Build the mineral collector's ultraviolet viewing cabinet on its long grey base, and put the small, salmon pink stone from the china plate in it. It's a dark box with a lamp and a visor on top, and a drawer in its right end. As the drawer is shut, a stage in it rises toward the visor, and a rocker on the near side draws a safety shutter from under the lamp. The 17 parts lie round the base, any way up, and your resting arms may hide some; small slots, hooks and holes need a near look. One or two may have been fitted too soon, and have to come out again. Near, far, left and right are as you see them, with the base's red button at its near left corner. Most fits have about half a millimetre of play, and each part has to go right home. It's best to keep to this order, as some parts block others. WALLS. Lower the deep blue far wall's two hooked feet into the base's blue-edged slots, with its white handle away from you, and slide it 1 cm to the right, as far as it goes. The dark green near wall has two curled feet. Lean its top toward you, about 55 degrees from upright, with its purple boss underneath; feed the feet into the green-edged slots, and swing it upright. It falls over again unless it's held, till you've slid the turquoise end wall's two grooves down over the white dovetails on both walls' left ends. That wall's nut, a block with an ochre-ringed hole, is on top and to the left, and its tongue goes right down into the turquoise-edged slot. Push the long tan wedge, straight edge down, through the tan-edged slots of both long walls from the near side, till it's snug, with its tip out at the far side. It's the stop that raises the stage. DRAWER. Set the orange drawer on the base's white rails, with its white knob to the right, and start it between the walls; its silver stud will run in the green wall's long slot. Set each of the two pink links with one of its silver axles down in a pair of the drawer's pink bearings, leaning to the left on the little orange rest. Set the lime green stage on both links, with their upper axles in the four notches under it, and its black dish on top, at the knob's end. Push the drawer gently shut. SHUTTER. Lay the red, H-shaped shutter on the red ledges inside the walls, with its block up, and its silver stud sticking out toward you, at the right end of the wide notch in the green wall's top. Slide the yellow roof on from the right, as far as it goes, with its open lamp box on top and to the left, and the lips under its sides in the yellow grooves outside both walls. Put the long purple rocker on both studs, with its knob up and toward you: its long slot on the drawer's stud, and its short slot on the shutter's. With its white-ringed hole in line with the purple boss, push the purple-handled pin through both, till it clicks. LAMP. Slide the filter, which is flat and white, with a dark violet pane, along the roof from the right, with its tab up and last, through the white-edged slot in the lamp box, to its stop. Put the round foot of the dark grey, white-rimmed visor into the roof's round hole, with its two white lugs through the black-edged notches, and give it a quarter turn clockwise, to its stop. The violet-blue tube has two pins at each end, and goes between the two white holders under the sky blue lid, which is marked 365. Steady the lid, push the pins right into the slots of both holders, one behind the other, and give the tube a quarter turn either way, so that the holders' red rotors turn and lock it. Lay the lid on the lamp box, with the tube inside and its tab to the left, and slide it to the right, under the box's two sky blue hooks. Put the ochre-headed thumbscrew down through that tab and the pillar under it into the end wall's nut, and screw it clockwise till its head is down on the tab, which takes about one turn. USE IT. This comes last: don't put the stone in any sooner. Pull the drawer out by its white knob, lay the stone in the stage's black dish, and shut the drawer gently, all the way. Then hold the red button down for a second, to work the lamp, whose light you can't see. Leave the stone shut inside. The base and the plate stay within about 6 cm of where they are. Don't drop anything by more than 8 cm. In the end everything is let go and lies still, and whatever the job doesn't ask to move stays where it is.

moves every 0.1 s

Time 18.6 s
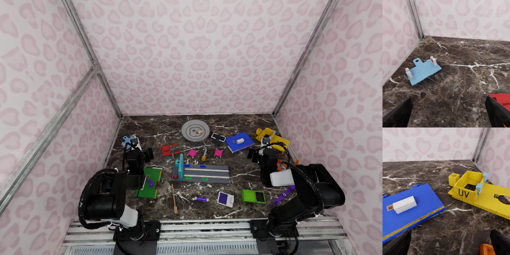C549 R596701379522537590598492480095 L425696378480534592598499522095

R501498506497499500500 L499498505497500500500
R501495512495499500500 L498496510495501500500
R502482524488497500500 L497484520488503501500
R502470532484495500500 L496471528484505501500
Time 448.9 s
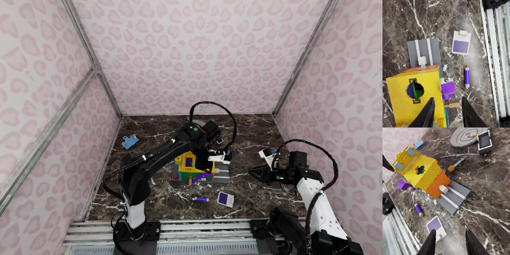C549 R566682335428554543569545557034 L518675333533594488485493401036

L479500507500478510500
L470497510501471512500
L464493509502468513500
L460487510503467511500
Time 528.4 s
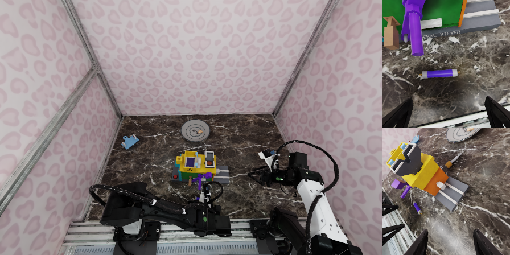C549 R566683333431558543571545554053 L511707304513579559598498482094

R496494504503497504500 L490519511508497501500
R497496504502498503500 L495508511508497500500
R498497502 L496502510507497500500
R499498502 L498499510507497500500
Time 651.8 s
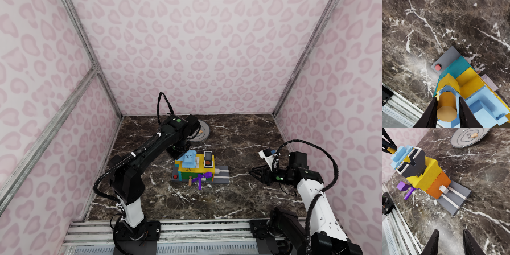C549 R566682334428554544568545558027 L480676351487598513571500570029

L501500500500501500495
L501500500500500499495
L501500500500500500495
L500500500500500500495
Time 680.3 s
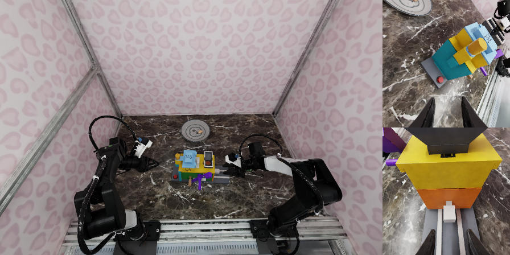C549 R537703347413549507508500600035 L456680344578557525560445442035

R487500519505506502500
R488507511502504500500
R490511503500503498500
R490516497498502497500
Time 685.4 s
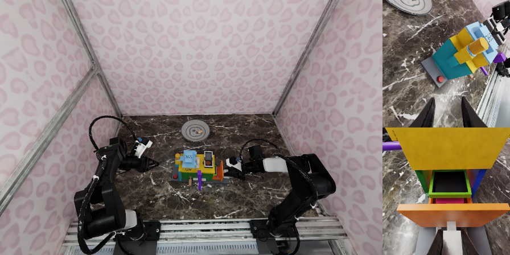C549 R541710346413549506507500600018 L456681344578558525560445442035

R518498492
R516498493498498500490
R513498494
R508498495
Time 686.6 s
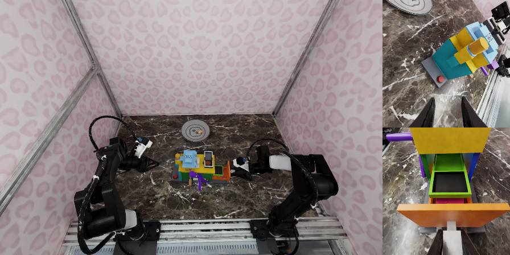C549 R549710345414550507508500600018 L456681344578558525560445442035

R502498501
R502498501
R502498501
R501498501
hold
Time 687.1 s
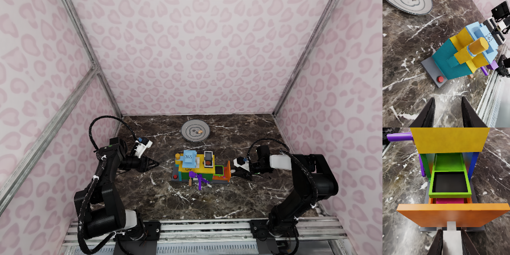C549 R549710345414550507508500600018 L456681344578558525560445442035

hold
hold
R500499500500500501515
R500499500500500501515
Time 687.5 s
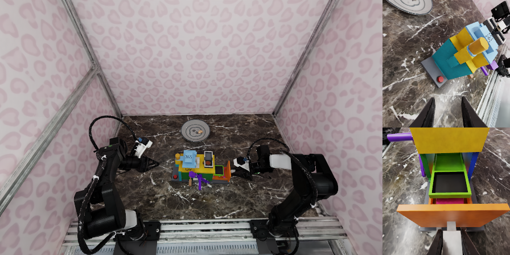C549 R549709346414550507508500600025 L456681344578558525560445442035

R500499500500500501513
R499501498
R499502496
R499502497
R499502497
R500502497
R500502497
R500502497
R500502497
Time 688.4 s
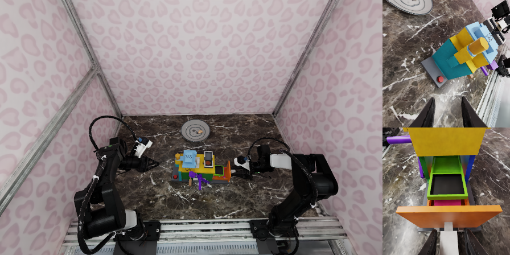C549 R549709346413549507508500600031 L456681344578558525560445442035

R500502498
hold
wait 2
R507496484496496500506
R513490468493491500506
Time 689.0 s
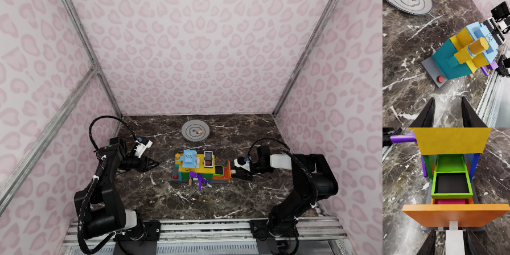C549 R550709344413549505506502600035 L456681344578558525560445442035

R525483480483502500500
R534477499476514499500
R532466500465530499500
R527457495458541498500
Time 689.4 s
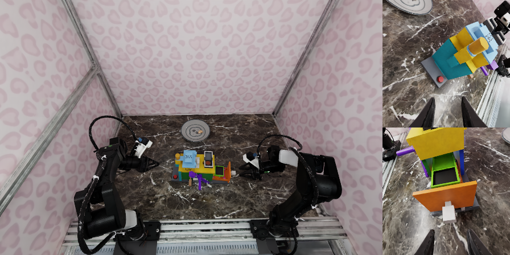C549 R560702344414550509523522595037 L456681344578558525560445442035

R519449482462545499500
R514448476468547501500
R510462473476540503500
R509474477482534504500
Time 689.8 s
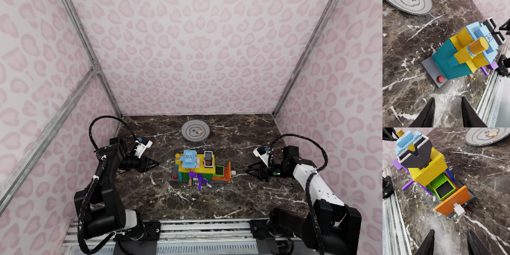C549 R564685338422553533557539572037 L456681344578558525560445442035

R507487485488523503500
R506494491493516501500
R505498497495509500500
R505501500497506499500
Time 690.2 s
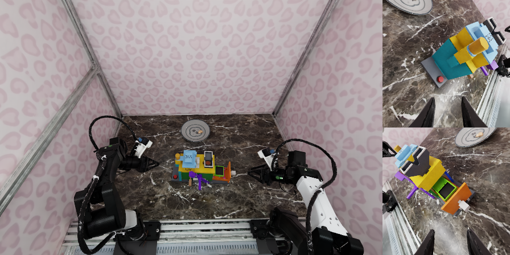C549 R565682334425553541565546560037 L456681344578558525560445442035

R504501501498504498500
R504501502500503498500
R504501502500503497500
R504501502501502497500
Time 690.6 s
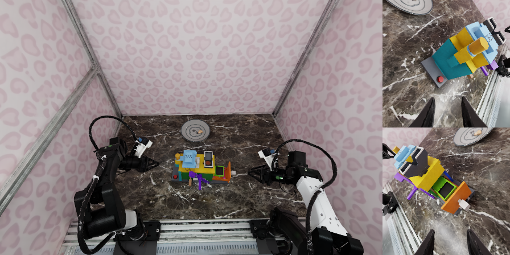C549 R565682334426553541566548558037 L456681344578558525560445442035

R503500502501502497500
R502500501
R502499501
hold
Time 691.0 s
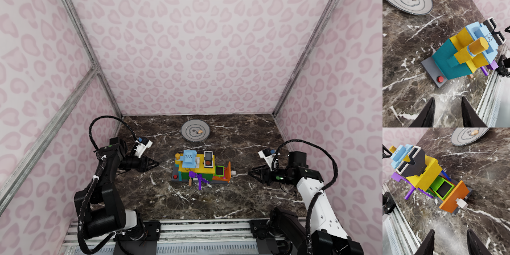C549 R566682334428555542568546557037 L456681344578558525560445442035

hold
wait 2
L495514491492501515500
L490529481484502530500
L496525473488508545500
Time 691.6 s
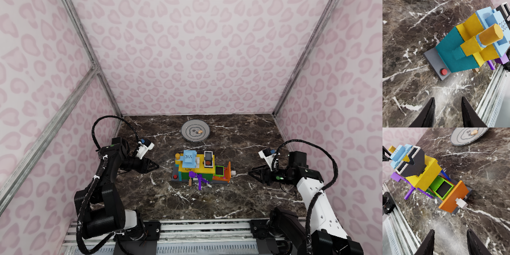C549 R566682334428555542568546557037 L456686341569570518566449445035

L504513470495514553500
L503491474509515556500
L497477482519513555500
L490464490529507549464
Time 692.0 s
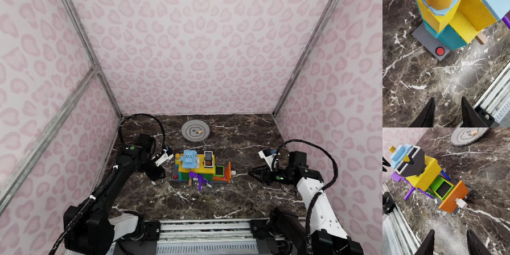C549 R566682334428555542568546557037 L463685331530595511564489424025

L488454496537504543464
L487440501545500532485
L489427505552498523500
L500419507554496508500
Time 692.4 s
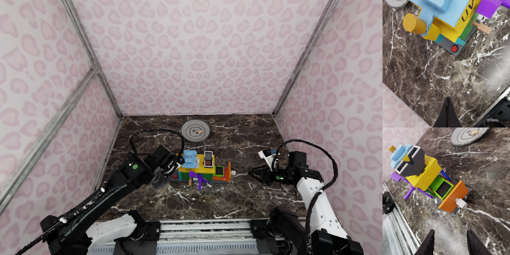C549 R566682334428555542568546557037 L467670326507588547547539420000

L511416508554495497500
L536446504541500495500
L558476499529504496500
L565508500520502502500
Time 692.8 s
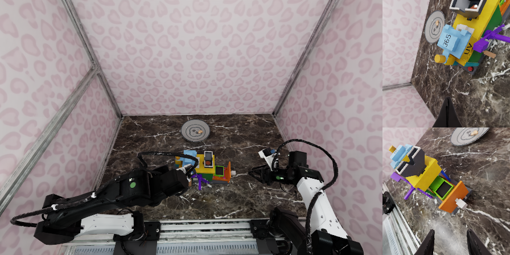C549 R566682334428555542568546557037 L477657322515568572537563432000

L568530501515499507500
L559545498515498508500
L554548493515500507500
L543547487516503506500
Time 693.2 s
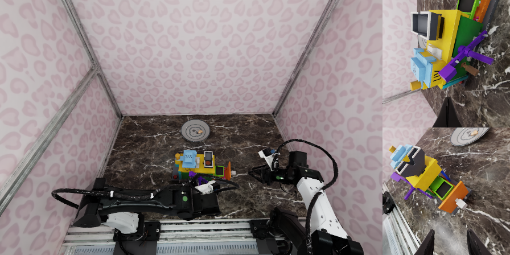C549 R566682334428555542568546557037 L498678319505564577516576437000

L537548484516504507500
L525542485514505508500
L518535487513505507500
L511520492511504503500
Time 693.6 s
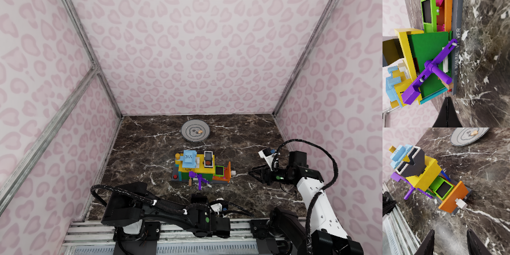C549 R566682334428555542568546557037 L505696312501558581499581442000

L507511495510503501500
L504501499508501499500
L504495502508500497500
L508495508507501496500
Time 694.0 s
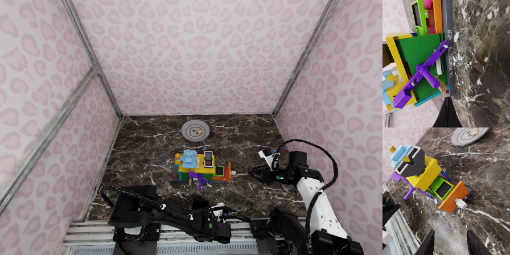C549 R566682334428555542568546557037 L506699311501557582496582443000

L513498514507502494500
L507500517507501496500
L500499519507499499500
L499495514507499499500
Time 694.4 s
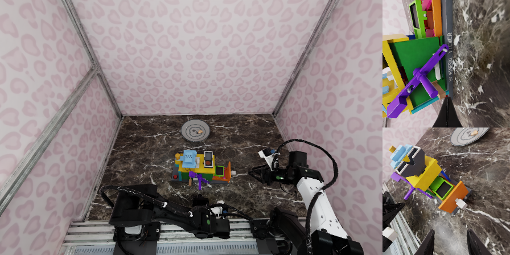C549 R566682334428555542568546557037 L507702314502557582497582443000

L501492509507500498500
L504491508507501498500
L506490509507502498500
L504488513508500498500
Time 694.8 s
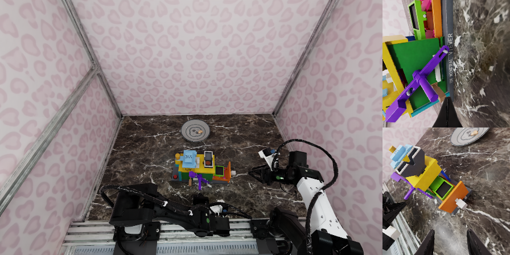C549 R566682334428555542568546557037 L507703315503556583496583444000

L500486516509499498500
L499485515509498498500
L498485513508498498500
L500485509508499497500
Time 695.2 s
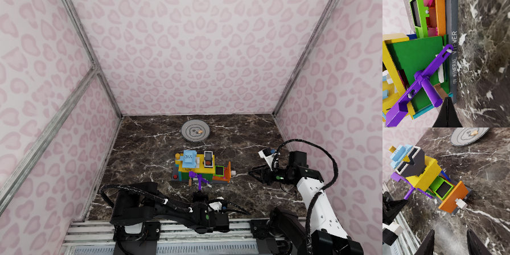C549 R566682334428555542568546557037 L506702318501555584496584445000

L501485507507500497500
L501486505507500497500
L501485505507499497500
L501485505507499496500
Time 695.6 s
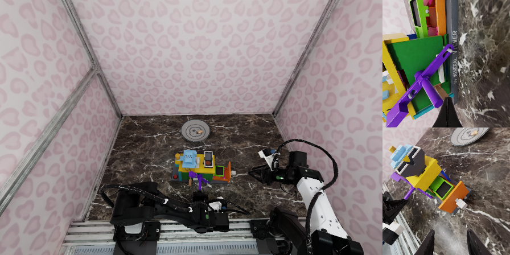C549 R566682334428555542568546557037 L506702319501554584495584446000

L501485505507499496500
L502487504506499496500
L501490503504499497500
L501492503504499498500
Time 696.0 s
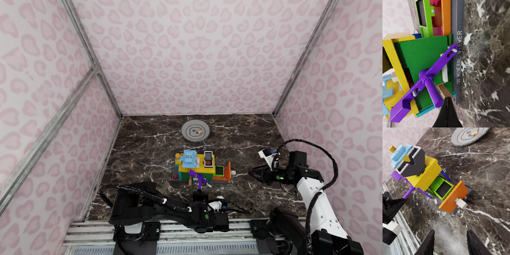C549 R566682334428555542568546557037 L506701319501553585496585447000

L501492503504500498500
L501492503504500498500
L501493503504500498500
L501493502503500499500
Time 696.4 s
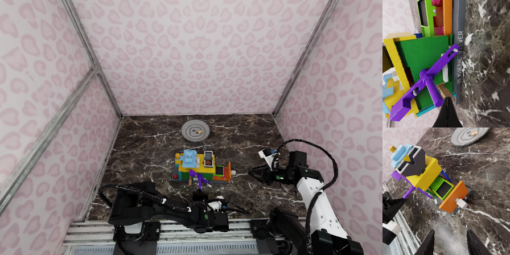C549 R566682334428555542568546557037 L506701319502552585497585448000

L501494503503500499500
L501494503503500499500
L501494503
L500494502
L500495502
L500495502
L500495503
L500495502
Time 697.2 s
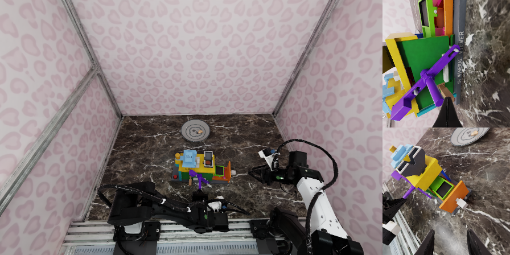C549 R566682334428555542568546557037 L506700319502552585497585448000

L500496502
L500496503
L500497503
L500498503
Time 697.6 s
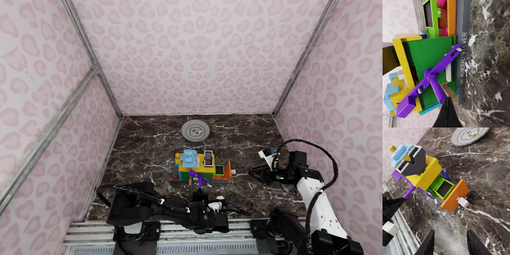C549 R566682334428555542568546557037 L507699319503550586498587450000

L500501502
L499506502
L499508502497498502500
L500515497493499502500
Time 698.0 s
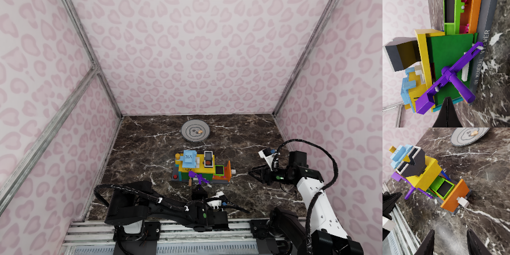C549 R566682334428555542568546557037 L506693323502540592501592460000

L503523490488502503500
L502526488487502503500
L500500500500500500500
L500500500
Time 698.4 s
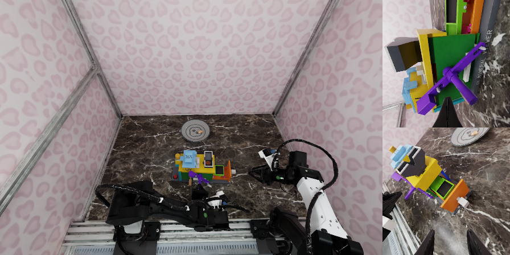C549 R566682334428555542568546557037 L506692323501538593501593462000

hold
L501504497496501499500
L502506496495501499500
L501506497495501500500
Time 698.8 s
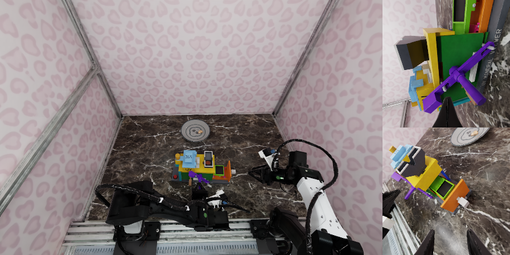C549 R566682334428555542568546557037 L506691324501534594501594466000

L500503499498500500500
L499501500499500500500
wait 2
L500503499
L500503499
L500503499
L500503499
L500503499
L500503499
L500503499
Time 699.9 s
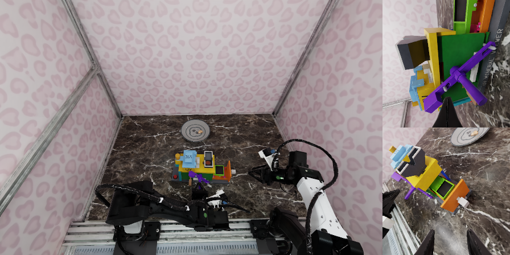C549 R566682334428555542568546557037 L506690324501534594501594466000

L500502499
hold
hold
hold
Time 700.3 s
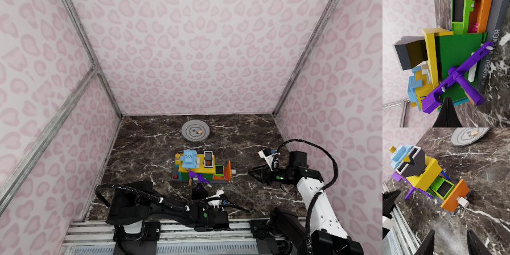C549 R566682334428555542568546557037 L506691324501535594501594465000

hold
hold
R506501511499502495517 L488497494500498502500
R512502522497504490517 L477495488500496503500
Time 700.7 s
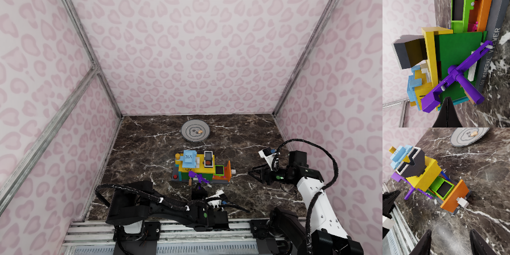C549 R566681335428555543569545557049 L505691323500535594501594465000

R513497544497504485509 L472490483500496504500
R511494560496502482500 L472486480501498503500
R505494573497501482500 L463483481498498504500
R501496579499502481500 L453481483496497505500
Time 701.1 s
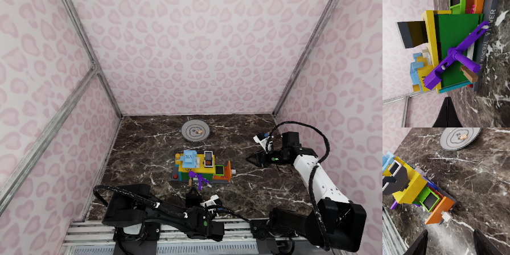C549 R567679354435566538572539557053 L498688317499536593499593464000

R494501579501503482500 L445487485485492508500
R489505579501503483500 L440496486475488513500
R483512577502504484500 L442494493462480507500
R479516576502505484500 L446487497453474499500
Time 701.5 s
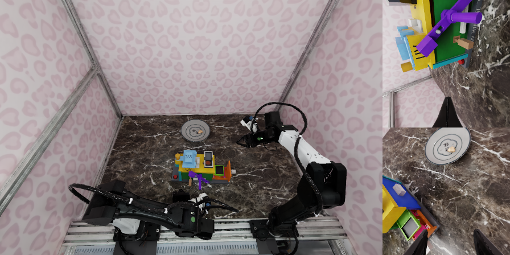C549 R560680379444574537575528560053 L483683314487559580506581442000

R472521572503505485500 L456470496449474485500
R468523570504505485500 L464461488449480475500
R464528566506506486500 L477456482456491466500
R461531562506506487500 L489453481463498460500
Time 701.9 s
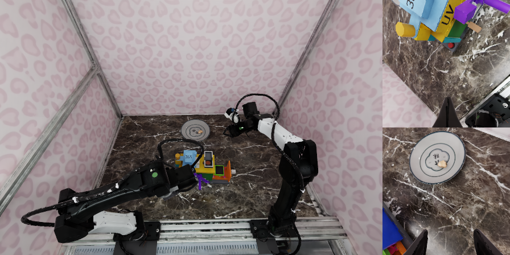C549 R546687399452579538577518561053 L471667317498590544550540423000

R457534556507506489500 L505466488471505460500
R454535554507506489500 L519478497476509461500
R453536544507505491500 L529501514478511463500
R453536538507504492500 L536513529481512462500
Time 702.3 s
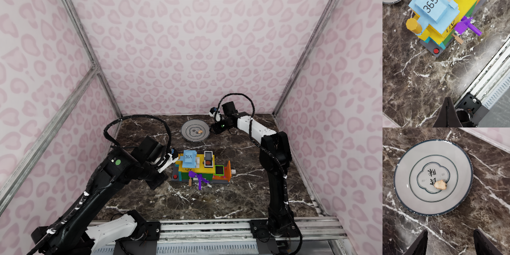C549 R529699413458581542578509562053 L469661319530592525564500423000

R460533527506504493500 L528523543485510460500
R466529521505503494500 L521528550489509457500
R478521515504503496500 L501525552495501456500
R486515512504503497500 L487520550501495457500
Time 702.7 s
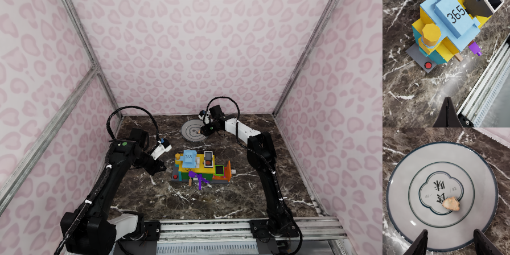C549 R517707417460581543577505564053 L467674334559580512564463433000

R495509509503503497500 L478515540505491463500
R498506509503504497500 L476514531505489470500
R499505507503503497500 L483509519504492478500
R499507505502503497500 L489505512503494484500
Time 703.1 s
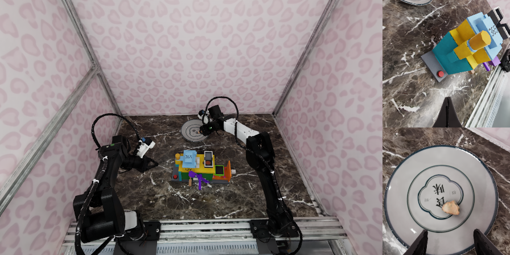C549 R516707419460580544577504563053 L457681342572565522564448443000

R499508504501503497500 L498500507503498489500
R499508504501503497500 L502499503503500492500
R499507503501502498500 L505498502502502493500
R500505502 L505499501501502493500
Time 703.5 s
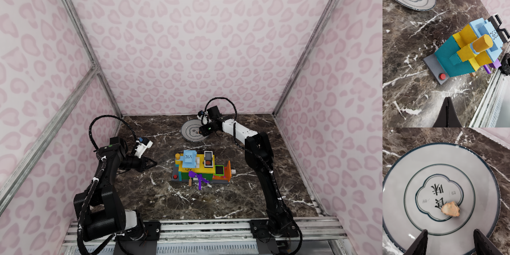C549 R516709419463581545578502562053 L455681344575562525563447444000

R501501502 L504499501501501494500
R502501502 L504499501501501494500
L503500501500501495500
R501502499 L502500501500501496500
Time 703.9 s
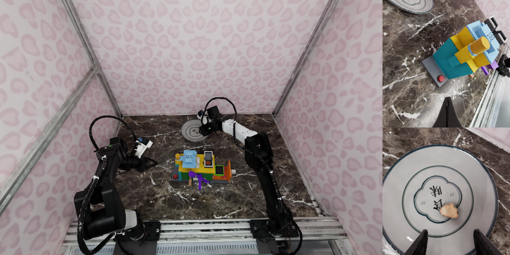C549 R516709420463581546579501561053 L456681344577558525560445443000

R501502499 L501500500
R501502499
R501502499
R501502499
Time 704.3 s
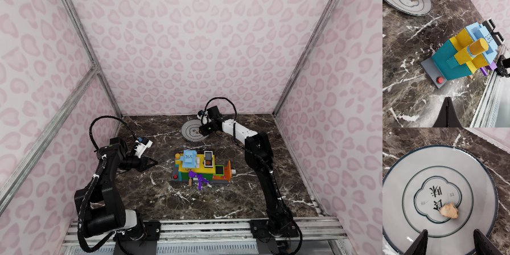C549 R516709420463580547579501561053 L456681344578557525559444442000

R501502499
R501502499
R500510501498502499500
R499517503497504498500
R496520506497504498500
R493516508499503499500
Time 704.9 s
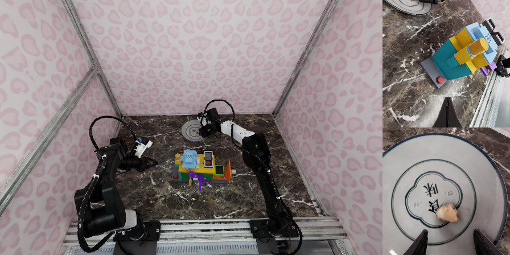C549 R516715421465582545581502559053 L456681344578557525559444442000

R492507507
R491500505
R492500505
R493502505
